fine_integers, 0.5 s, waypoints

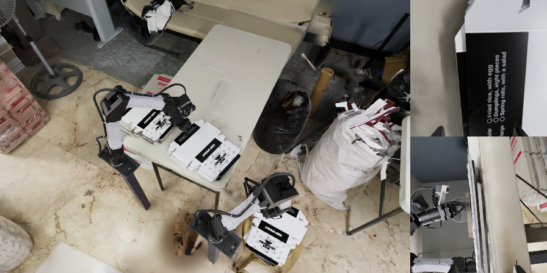R 285 -289 16, 42 90 -11, -8 -8 -99, 39. L 339 136 47, 20 -19 -96, -9 -98 17, 51. Camera -232 -437 1178, 44 33 -83, 60 -80 -1
28526,-28943,1617,-16445,3967,-2944,3926,33929,13623,4657,29428,-1040,3170,5070

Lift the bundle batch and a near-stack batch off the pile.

29033,-25835,2085,-16338,2862,-2426,3922,32928,14140,2183,29703,-966,2685,4976
